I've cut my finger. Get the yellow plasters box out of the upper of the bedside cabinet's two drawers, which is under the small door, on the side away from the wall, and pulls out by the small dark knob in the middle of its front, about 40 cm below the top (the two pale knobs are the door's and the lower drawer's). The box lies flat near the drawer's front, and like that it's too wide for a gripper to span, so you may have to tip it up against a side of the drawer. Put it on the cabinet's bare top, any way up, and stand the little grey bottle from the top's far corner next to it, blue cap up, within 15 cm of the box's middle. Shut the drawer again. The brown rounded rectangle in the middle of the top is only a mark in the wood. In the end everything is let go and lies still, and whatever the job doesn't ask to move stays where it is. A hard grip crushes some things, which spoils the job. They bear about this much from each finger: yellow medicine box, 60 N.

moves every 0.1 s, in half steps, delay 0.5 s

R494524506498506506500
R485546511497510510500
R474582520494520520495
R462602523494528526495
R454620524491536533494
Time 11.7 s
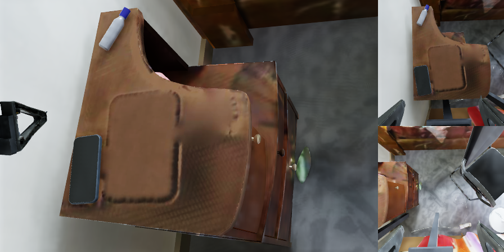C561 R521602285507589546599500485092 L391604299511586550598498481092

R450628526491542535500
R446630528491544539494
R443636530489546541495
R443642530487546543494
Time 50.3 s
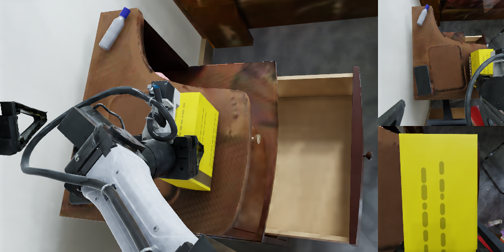C561 R430659300508594534599497486050 L390604299511586550598498481092

R507516493496500496535
R507516491496500498526
R505514492496500498512
R502510494
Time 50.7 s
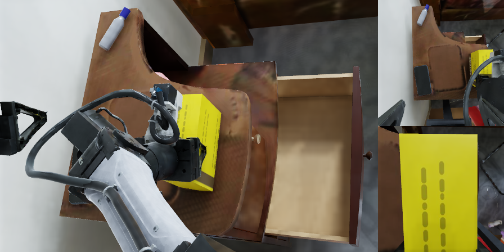C561 R431660300509593535599496485053 L390604299511586550598498481092

R500504498
R500504498
R500504498
R500504498
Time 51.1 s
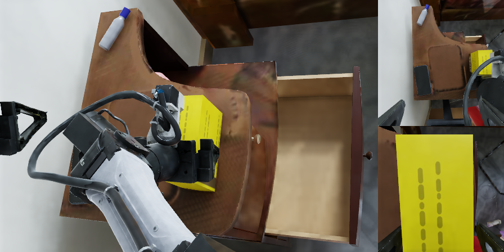C561 R432661299510593535599495485090 L390604299511586550598498481092

R500504498
R500504498
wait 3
R500478504506500498500
R499454510512500499500
R501424518520500498500
R500396528528500498500
R499368542536500501500
R500356548538500499500
R536370547532504501493
R571388544526506502493
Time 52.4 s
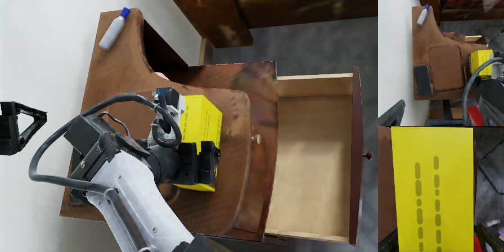C561 R432661298511593535599494485090 L390604299511586550598498481092

R620428532516508505484
R661464525506512506487
R676498512497512508482
R664512505491508511487
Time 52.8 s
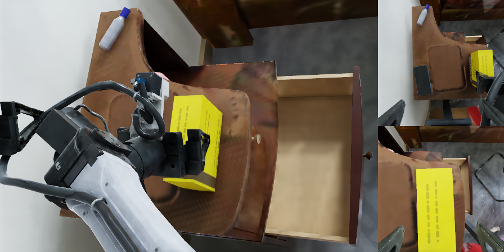C561 R432645302512588546599495484089 L390604299511586550598498481092

R649540498486508519482
R635562499484510527488
R603602492481514535486
R575628490479518540491
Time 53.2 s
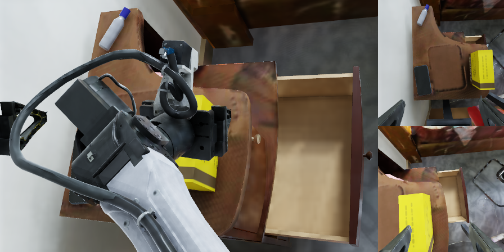C561 R452634307511584553597502476069 L390604299511586550598498481092

R553644486476520546489
R549652488476524548492
R545664486472528550489
R546666482470530552492
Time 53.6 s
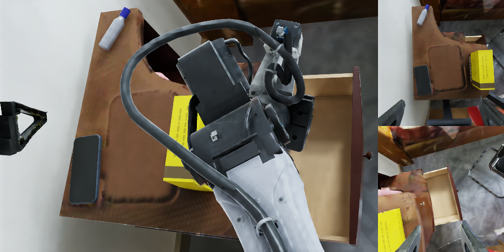C561 R479641308509587548592511463046 L390604299511586550598498481092

R543662485474532554489
R543658485474534554492
R541658483474534554489
R541656483476534554493
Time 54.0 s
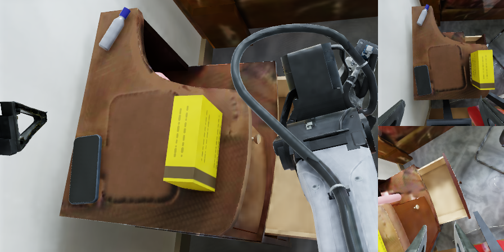C561 R492664307496591540582526449030 L390604299511586550598498481092

R537650493480534551494
R536642507486532549500
R527636516490530543500
R523638516491528541500
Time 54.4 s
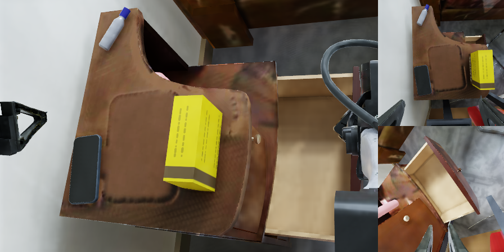C561 R502692306481593530562535430016 L390604299511586550598498481092

R511640513491526537494
R507640513493526536494
R501638510493524532500
R497638508494522530500
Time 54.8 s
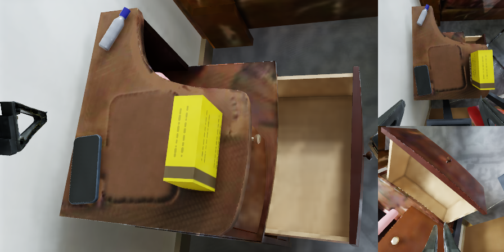C561 R510719302464591523539536415006 L390604299511586550598498481092

R495636508494522528500
R494636506494522528500
R482624505494520526500
R468610503494518524500
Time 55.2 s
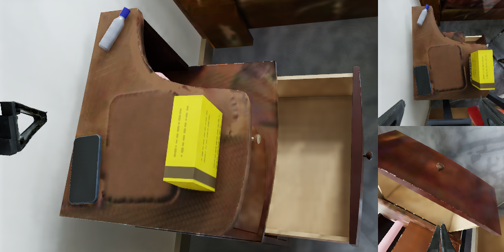C561 R512744303453585522521535409000 L390604299511586550598498481092

R446574502494514520500
R432544503495510516500
R417522507497506512500
R419514510497504510500
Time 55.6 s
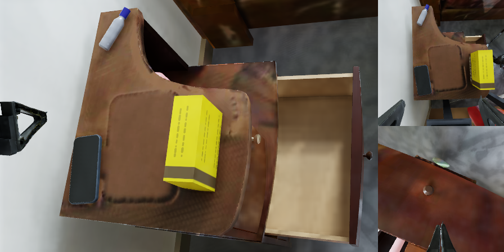C561 R511768305446581524508534406000 L390604299511586550598498481092

R410512499495506510500
R387512487491502513500
R365510485489500515500
R357508484489498515500
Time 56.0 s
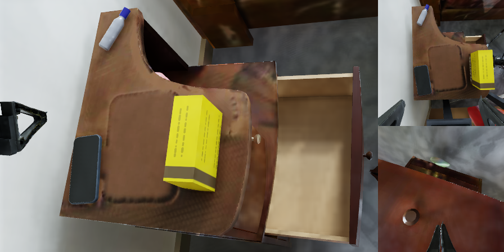C561 R505779306443578526500532405000 L390604299511586550598498481092

R361508483489500515500
R367508483489500515500
R373510482489502515500
R375512482489502515500
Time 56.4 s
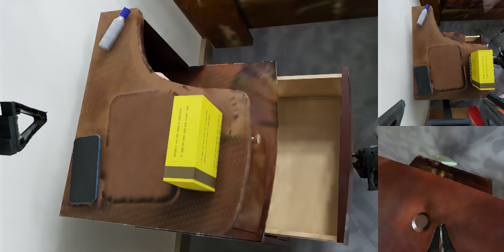C561 R494780311446579530499535406000 L390604299511586550598498481092

R385512483489500513500
R395512484491500511500
R413512487493498511500
R429512488493498509500
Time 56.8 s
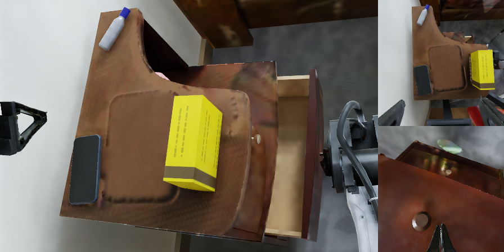C561 R475780314445578530499535406000 L390604299511586550598498481092

R437512489493498507500
R439512489495498508500
R443512489496496506500
R445512488496496506500
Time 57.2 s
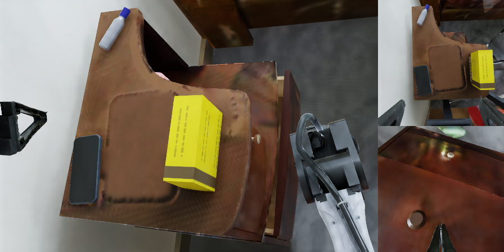C561 R459780314444578529498533406000 L390604299511586550598498481092

R459512487496496506500
R473512486498496506500
R473508486497492508500
R473506486497492508500
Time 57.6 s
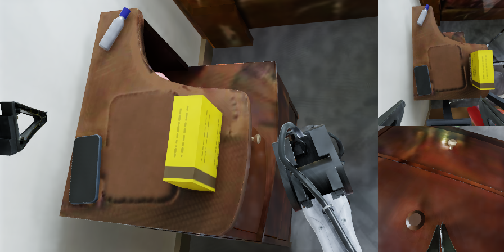C561 R451780315444577529496532405000 L390604299511586550598498481092

R473506486499492508500
R473506486499492508500
R473504486499490508500
R475498488499490508500
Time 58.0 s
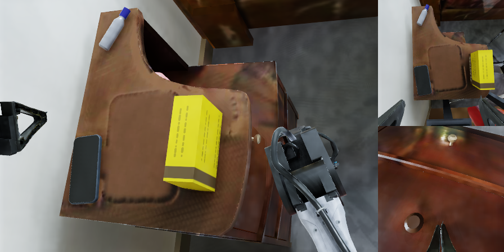C561 R448781315445578529495531405000 L390604299511586550598498481092

R477494492499492508500
R477492492499492508500
R477492492499492508500
R477492492500492506500
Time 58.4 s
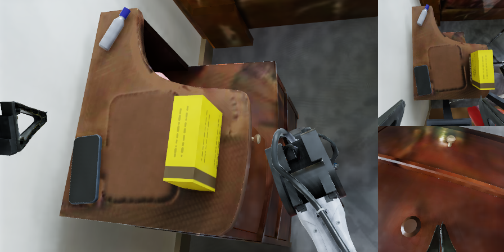C561 R448782315445578529494531405000 L390604299511586550598498481092

R477492492500492506500
R477492492499492508500
R476492494499492508500
R477492492499492508500
R477492492499492508500
R499486490499492508500 L496512522500502500500
R521478490499492508500 L495522542502506502500
R547468486500492506500 L490546579502510502494
R577458496502496504500 L486566599500514502494
R600448526508502499500 L485582615496518502491
R615442545514506497500 L486586619496522502494
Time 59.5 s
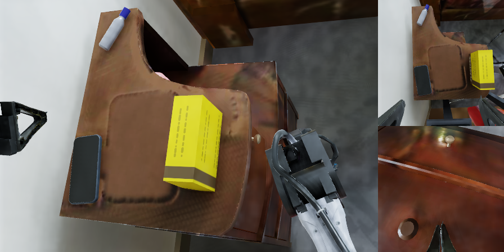C561 R448783315445578529494531405000 L390604299511586550598498481092

R599450542514504495500 L488584623498522500492
R582462531511504493500 L488576627502524500495
R560476523507504491500 L489564632508524501493
R549482520505504490500 L489558632510524501495
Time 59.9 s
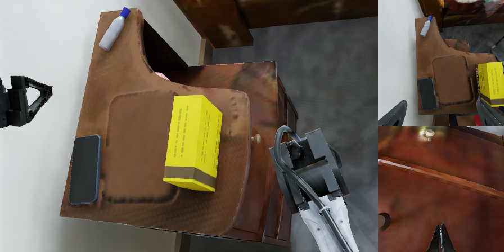C561 R451782305439577520499524403000 L388610314511584553597502477085

R542484523505506490500 L490560626510522499493
R542484525505508490500 L488566621508522499495
R544484528505510490500 L489574607508520499494
R544484528503510490500 L490580600508520499500
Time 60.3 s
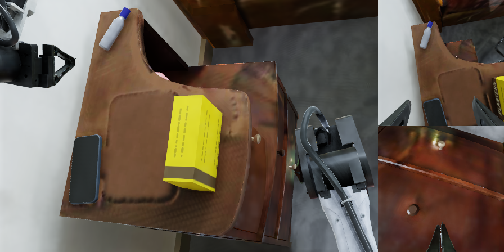C561 R460776308437574523499528404000 L385626335514586550595503468075

R538488527505508490500 L494584578506518498500
R525494518505506492500 L495584564506514498500
R514502503500502494500 L496564544504512496500
R506506494 L499542532504508496500
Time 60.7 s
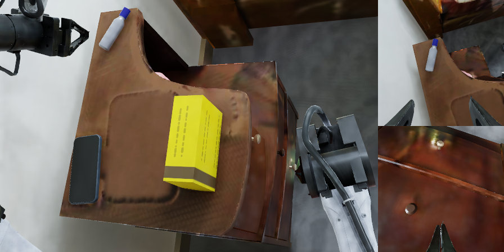C561 R461776308437574522500528404000 L382638355517585551591506459067

R504504498 L498516522504506496500
R502504496 L501500518506504496500
R500502496 L501494514506504494500
L501496512504502494500
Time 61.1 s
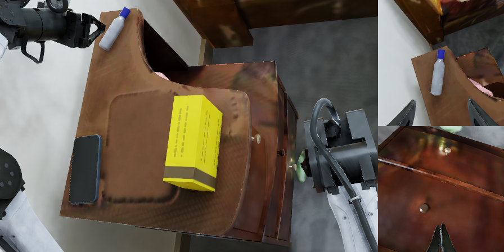C561 R465773312440575526498531405000 L381654367519584551588508453064

L501498510502502494500
L499498510502502494500
L499500508
L500504504
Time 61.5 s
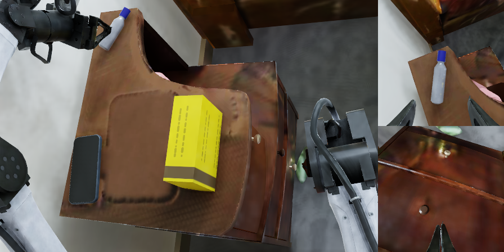C561 R466773312441576526498531405000 L380658369520584550587509451064

L502504502
hold
hold
hold
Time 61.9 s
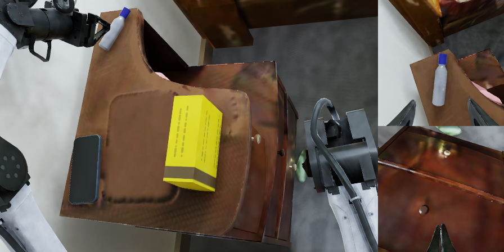C561 R466773311441576526498531405000 L380657370522583552587508451064

hold
hold
hold
L500524504500500502495
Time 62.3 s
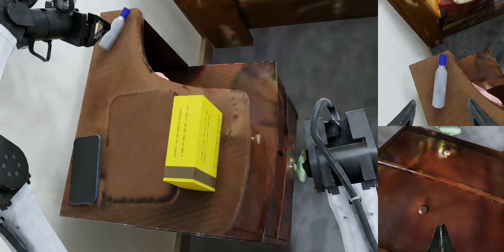C561 R466774311441576526498530405000 L380657371523582552586507450064

L499546510500500502495
L501568514500502502494
L503584508
L506584502492500499495
L510576501492500499500
L512560501494500500500
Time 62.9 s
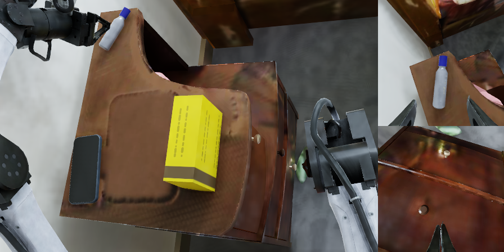C561 R466774311441576526498530405000 L380658372523582553586508450061

L510550503
L508534499496500500495
L508522499498500500495
L508508501500500500492
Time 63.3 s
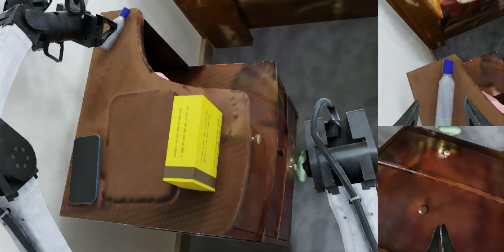C561 R466774311441576526498530405000 L380667376523581553586509450054

L508504501500500502492
L508506501500500502492
L508506501500500500492
L506506498500500500492
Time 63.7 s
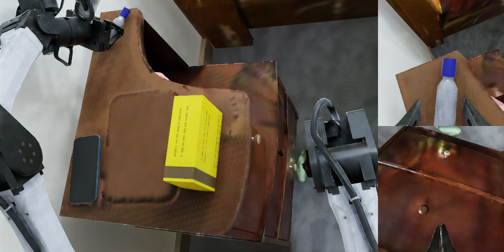C561 R466774311441576526498530405000 L380674376523582552586507450050

L506506496498500500492
L504508494498498500492
L502508494498498500492
L500508494496498500492
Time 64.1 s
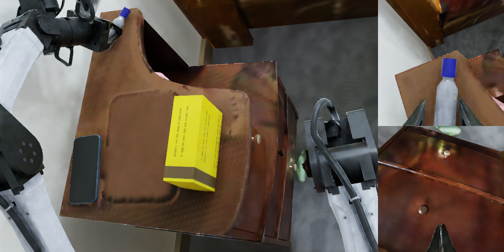C561 R466774311441576526498530405000 L380674376523582552586508450038

L499508492496498500495
L498506494496498500495
L498506494496498500506
L498506494
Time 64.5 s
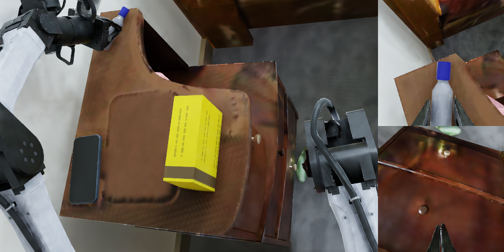C561 R466774311441576526498530405000 L381674377523582553586508449027

L498506494
L498506494
L501486490
L501466488
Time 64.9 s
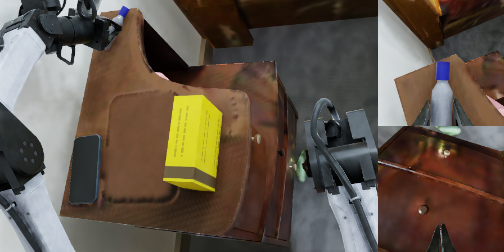C561 R466774311441576526498530405000 L381674377523582553586508449026

L506438474
L511412469
L521408439508500501500
L529408418514498499500
L534410404518498497500
L534416402518496497500
L534430398516496495500
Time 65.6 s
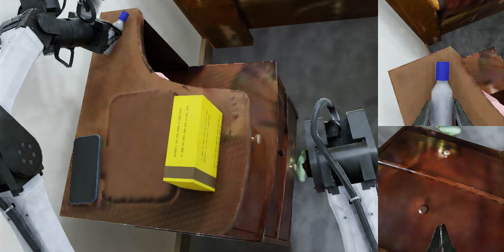C561 R466773311441576526498530405000 L382674372524585547587504450026

L534442396516496495500
L534446396514496495500
L534448398514496495500
L531458414516496495500
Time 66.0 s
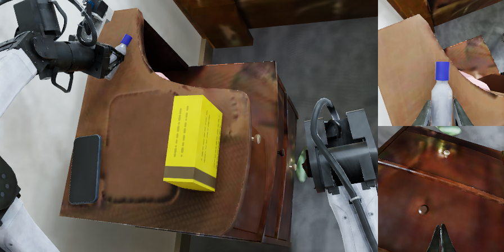C561 R466773311441576526498530405000 L387670353524587544587501451026

L528472426518496495500
L520496455516498497500
L514512479514498499500
L508514503514500499500
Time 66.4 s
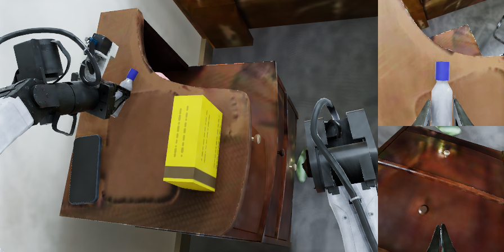C561 R466773311441576526498530405000 L393668330525587543588498453026

L505510510512500499500
L503502518512500499500
L503502516510502501500
L503502512506502500500
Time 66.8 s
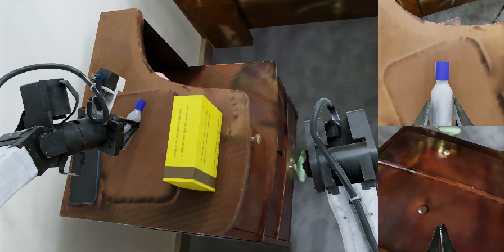C561 R466773311441576526498530405000 L398670315526586545589497455026

L501502508
L502502506
L502502506
L502502506
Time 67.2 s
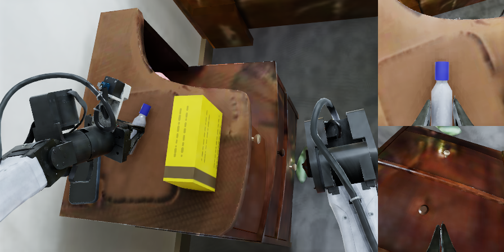C561 R466773311441576526498530405000 L398674314526584549590498456026

L501502508504502500514
L502502504502502500509
L502496506
L501488510506502500500
L501488510
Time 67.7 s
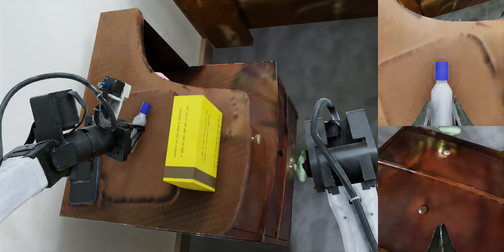C561 R466773311441576526498530405000 L398674315526583549590499456026

L501488510
L499490508
L499490508504502500513
L499490508504500500513
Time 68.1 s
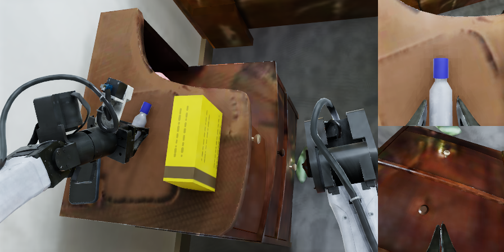C561 R466773311441576526498530405000 L398675314526584548590498455036

L499490508504500500507
L499490508
L500490506
L500490506
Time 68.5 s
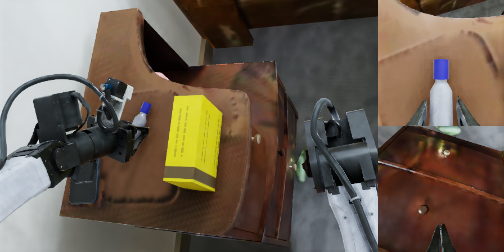C561 R466773311441576526498530405000 L398675314526583549589498455038

L500476506498500504506
L500462506492500505506
L499452508481500513508
L497452510472500518505
L495468514464500525500
L493494511453498530500
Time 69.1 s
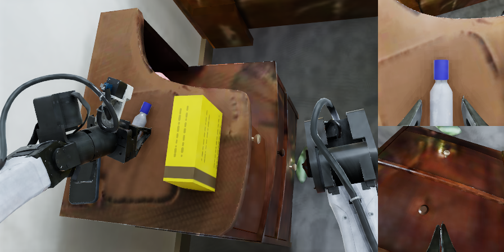C561 R466774311441576526498530405000 L398675314526584548589498455050

L492512505445498534500
L490514505445496534500
L487510511449494534500
L487510511449494534500
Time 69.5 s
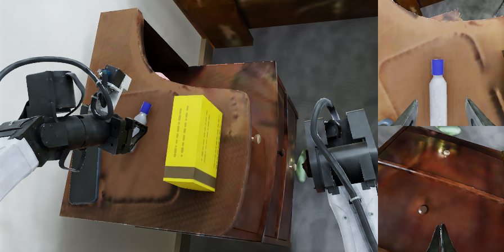C561 R466774311441576526498530405000 L399667314522591536589497454058

L487512509455494533500
L489514507462494529500
L490512503472494522500
L490512503483496517500
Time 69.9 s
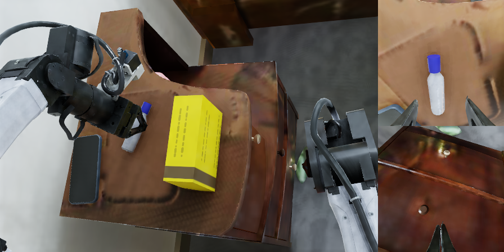C561 R466774311441576526498530405000 L400665314508600504588495452058

L490512499489496513500
L492512495491496509500
L494514494491496507500
L495514492491496507500
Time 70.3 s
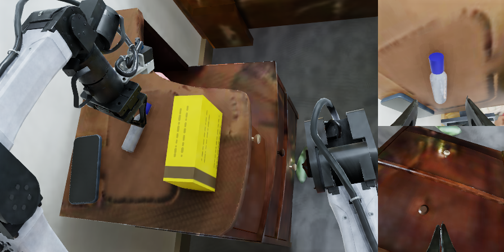C561 R466774311441576526498530405000 L399664315494598479588495453058

L495514492491496507500
L496512494494496506500
L498506496
hold
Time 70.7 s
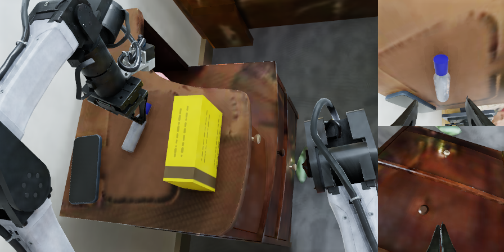C561 R466774311441576526498530405000 L399664316491597476589497454058

hold
hold
L500512496
L499524492
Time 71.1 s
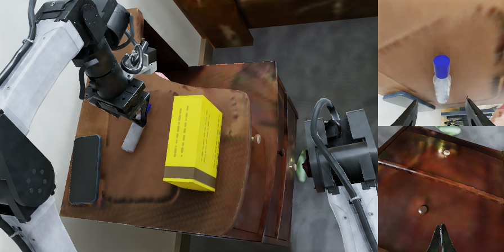C561 R466774311441576526498530405000 L398666315489596473589498455058

L499534488500498500500
L497540482
L497536484496498500495
L499532486496498500495
L499524488496498500492
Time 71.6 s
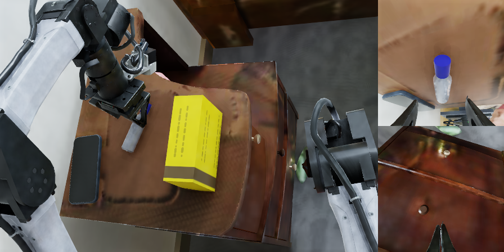C561 R466774311441576526498530405000 L398666315488596473590498456058

L499520486496498500492
L499518488496500500492
L499516488496500500492
L499514488496500500492
